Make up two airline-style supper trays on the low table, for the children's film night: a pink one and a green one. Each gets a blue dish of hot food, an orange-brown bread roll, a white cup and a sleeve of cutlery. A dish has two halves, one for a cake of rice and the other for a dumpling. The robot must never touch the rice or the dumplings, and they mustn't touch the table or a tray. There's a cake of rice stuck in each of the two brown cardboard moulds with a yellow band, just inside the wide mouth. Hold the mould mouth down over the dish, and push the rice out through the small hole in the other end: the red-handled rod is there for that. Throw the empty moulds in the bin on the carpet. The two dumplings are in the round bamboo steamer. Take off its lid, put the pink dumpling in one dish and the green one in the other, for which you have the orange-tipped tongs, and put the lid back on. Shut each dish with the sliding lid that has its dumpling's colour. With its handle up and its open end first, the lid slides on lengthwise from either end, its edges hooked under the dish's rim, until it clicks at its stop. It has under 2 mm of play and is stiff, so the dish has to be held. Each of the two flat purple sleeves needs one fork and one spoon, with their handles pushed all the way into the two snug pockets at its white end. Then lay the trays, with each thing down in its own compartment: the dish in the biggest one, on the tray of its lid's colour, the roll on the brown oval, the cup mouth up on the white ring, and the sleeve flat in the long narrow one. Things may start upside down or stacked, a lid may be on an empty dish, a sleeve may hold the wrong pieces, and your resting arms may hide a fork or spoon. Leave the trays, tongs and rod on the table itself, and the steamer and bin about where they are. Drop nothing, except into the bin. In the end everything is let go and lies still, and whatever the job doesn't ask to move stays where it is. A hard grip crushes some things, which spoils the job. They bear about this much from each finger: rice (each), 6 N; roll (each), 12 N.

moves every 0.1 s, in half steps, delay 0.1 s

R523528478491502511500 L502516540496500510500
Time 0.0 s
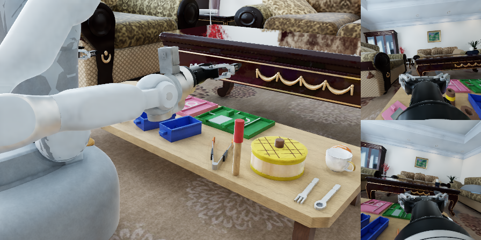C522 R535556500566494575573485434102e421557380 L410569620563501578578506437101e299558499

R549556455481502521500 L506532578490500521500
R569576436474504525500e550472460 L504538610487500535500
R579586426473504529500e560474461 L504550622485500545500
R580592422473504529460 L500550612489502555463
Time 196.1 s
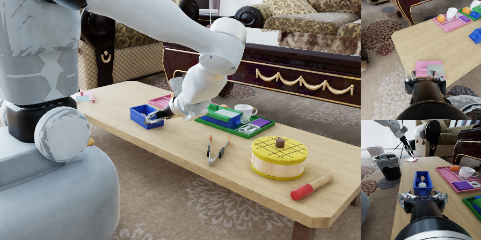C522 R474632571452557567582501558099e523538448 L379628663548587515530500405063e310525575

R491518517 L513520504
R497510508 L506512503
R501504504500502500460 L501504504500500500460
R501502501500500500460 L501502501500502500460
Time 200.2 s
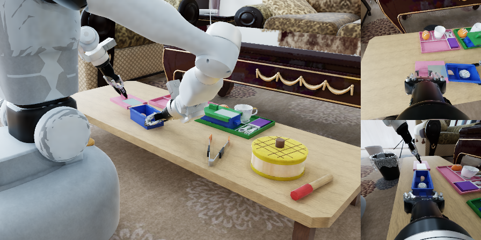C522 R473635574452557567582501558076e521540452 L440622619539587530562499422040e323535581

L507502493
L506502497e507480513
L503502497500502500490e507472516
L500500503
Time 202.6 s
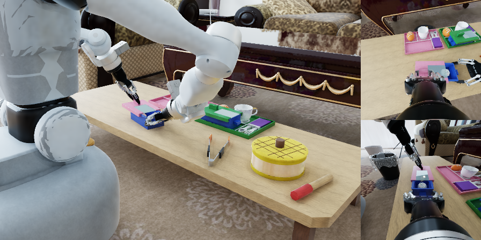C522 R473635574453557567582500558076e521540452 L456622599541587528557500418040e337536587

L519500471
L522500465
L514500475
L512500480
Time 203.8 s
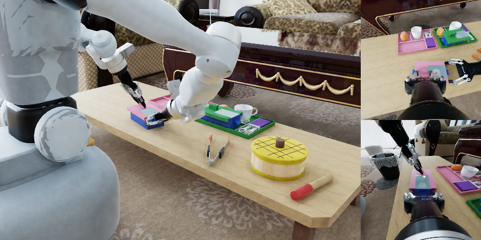C522 R473635574453557567582500558076e521540452 L462622590540587529557500418040e346536590

L506498489e507492504
L506498489
L506498489
L506498489
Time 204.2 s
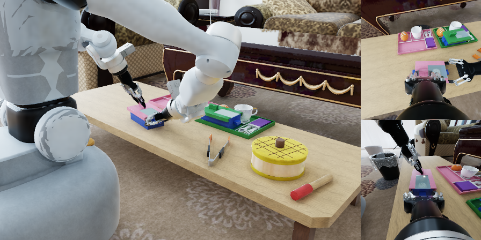C522 R473635574453557567582500558076e521540452 L462622590540587529557501418040e346535591

L506498489
L506498489
L506498489
L506498489
L506498489
L506498489
L506498489
R497500500500500500525 L501498493
R497500500500500500525 L499498499
R499498501500500500522
R510490510503502500507 L496500507
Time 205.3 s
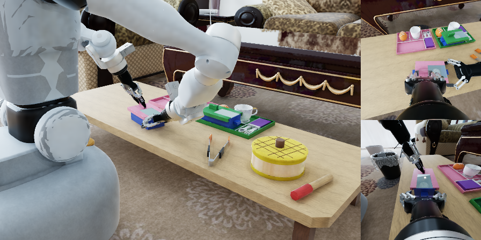C522 R471636573452558566581502558097e521541452 L463621589541587527557499418040e346535591

R510490510 L499500504
R507492507 L499500504
R516478487 L499500504
R526464472 L499500504
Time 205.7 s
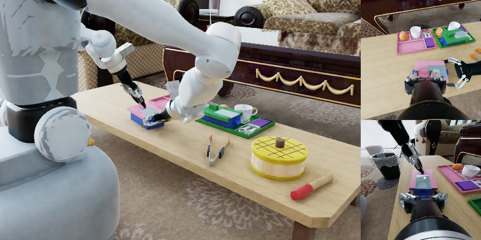C522 R472635573452557566582501558100e521540451 L463621589541587527557499418040e346534591

R530462465 L499500504
R522464468 Le504486507
R530468462 L499478501e503478509
R540472458 L499454501
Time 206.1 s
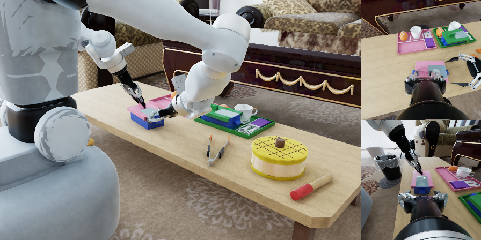C522 R478628566452557567582501558100e525534443 L462621590541587528557499418040e346533591

R551472453 L514440520500498500490
R556470448e504478438 L525440540
R550474454e501484443 L541452583500492497490
R541478462 L552466611500488497490
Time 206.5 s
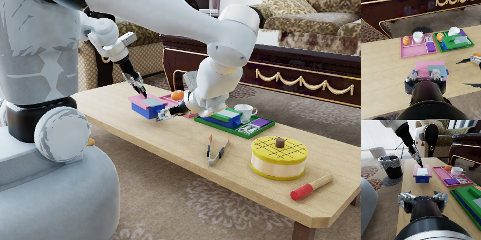C522 R489622557452557567582501558100e526529433 L465611596540588528558499418040e348529593

R519488479 L558488628501486499490
R509496494 L558504628501486499490
L552518625501486499490
L549518622501486499490e571486509
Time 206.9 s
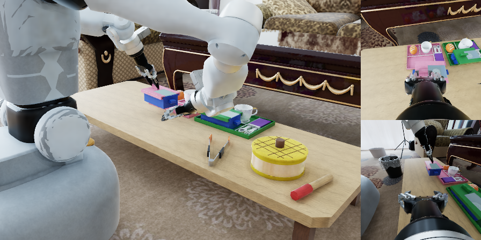C522 R492620553453557567582501557100e526527428 L476610619538587531564499423040e357528595

L541512602501488501490e565478509
L533504588503490500490
L518500547501494499490
L504498518
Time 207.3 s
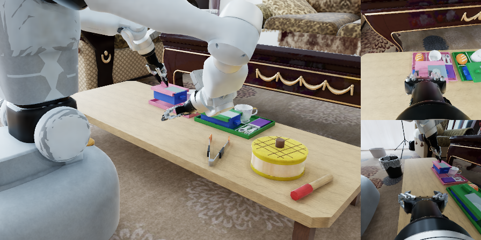C522 R492620553452557567582501557100e526527428 L484613637536587534569499428040e368527596

L504498501
L504496499
L503496500
L503496500
L503496500
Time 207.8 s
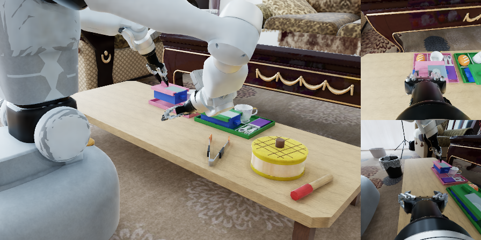C522 R492620553452557567582501557100e526527428 L484613639536587534570499429040e369527596

hold
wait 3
L501518499
L500536497499502501490
L496546496
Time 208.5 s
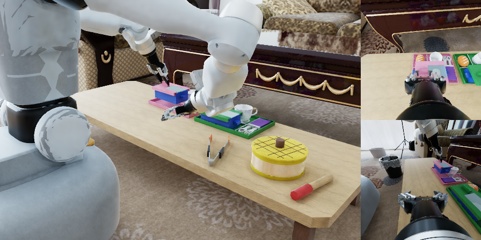C522 R492620553452557567582501557100e526527428 L485614638537586534570498428040e370527596

L492542500e513492502
L496526501e513484504
L496514504
L499504504500498500520
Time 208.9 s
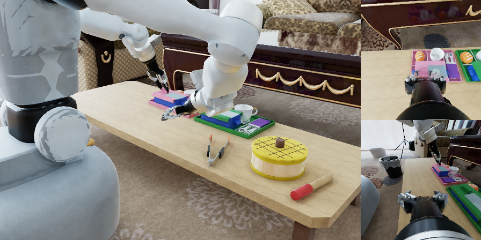C522 R492620553452557567582501557100e526527428 L484620638536587533569499428040e372526596

L499504501500498500520
L499504501500500500518
L496506499499500501506
L494506500
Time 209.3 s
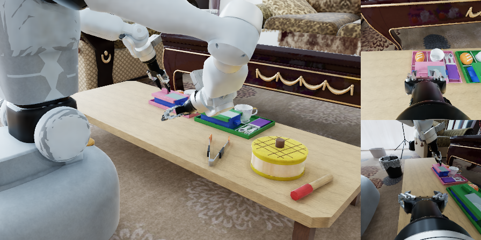C522 R492620553452557567582501557100e526527428 L485620638537587533570498428058e372526596

L496506501
L499504499
L499504499
L499504499
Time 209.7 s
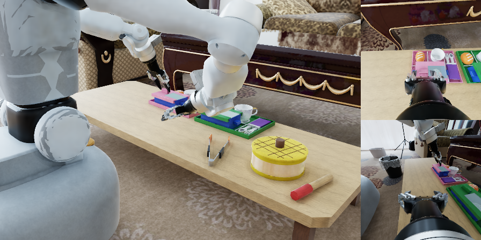C522 R492620553452557567582501557100e526527428 L484620638536587533570498428058e372526596

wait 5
L489470489
L476440479
L464418477
L454418475
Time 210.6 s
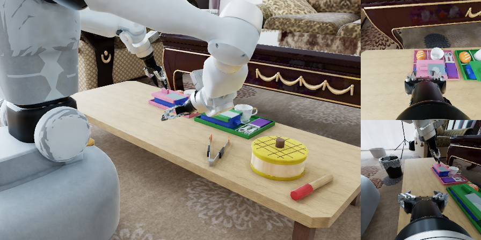C522 R492620553452557567582501557100e526527428 L480614635535588533570499429058e366523596

L421434479501502499540e411450503
L400442483501502499540e393450496
L403460489501502501530
L424470488500502500511
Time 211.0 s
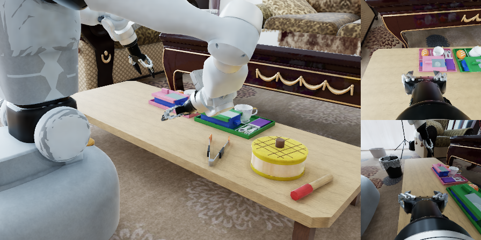C522 R492620553452557567582501557100e526527428 L463602632535587533570499429093e349515597

L461482491
L487492498
L503496497
L501496501
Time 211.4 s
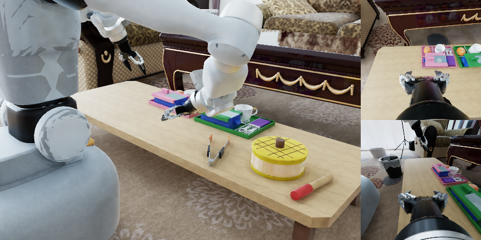C522 R492620553452557567582501557100e526527428 L455600631536588533570498428099e340513595

L501496501
hold
hold
hold
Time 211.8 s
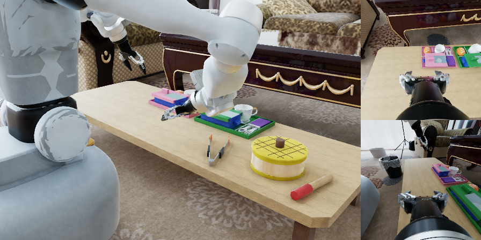C522 R492620553452557567582501557100e526527428 L456599631536587533570498428099e340513595

hold
hold
hold
hold
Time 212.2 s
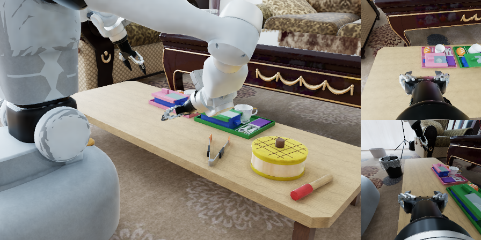C522 R492620553452557567582501557100e526527428 L456599631536587533570499428099e340513595

hold
hold
hold
hold
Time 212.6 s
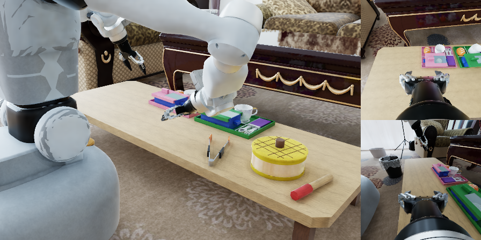C522 R492620553452557567582501557100e526527428 L456599631536587533570499428099e340513595

hold
hold
hold
hold
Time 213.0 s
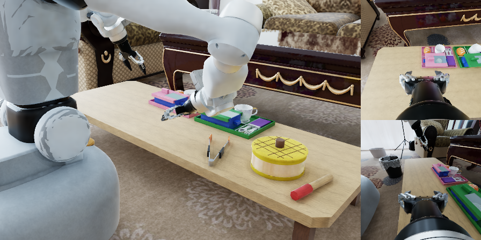C522 R492620553452557567582501557100e526527428 L456599631536587533570499428099e340513595

done
